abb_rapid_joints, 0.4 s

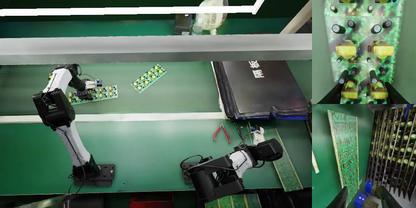R joints -71 63 18 16 11 -85, 77 -590 112, 11 -88 -47, 7 -46 88, 51. L joints 14 134 108 -66 10 95, 439 350 17, 2 -18 -98, -99 -16 1, 66. Camera 0 -38 859, 40 -1 -92, -2 -100 0
T_ROB_R: MoveAbsJ [-71.2,62.6,18.0,16.4,10.8,-85.2], vmax, fine, tool0;
T_ROB_R: g_MoveTo 51.2;
T_ROB_L: MoveAbsJ [14.3,134.2,108.4,-65.5,10.4,94.7], vmax, fine, tool0;
T_ROB_L: g_MoveTo 66.0;

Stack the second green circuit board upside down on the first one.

T_ROB_R: MoveAbsJ [-77.1,53.5,25.5,-5.4,1.3,-83.8], vmax, fine, tool0;
T_ROB_R: g_MoveTo 51.8;
T_ROB_L: MoveAbsJ [13.6,130.1,115.8,-75.7,12.0,93.0], vmax, fine, tool0;
T_ROB_L: g_MoveTo 25.0;
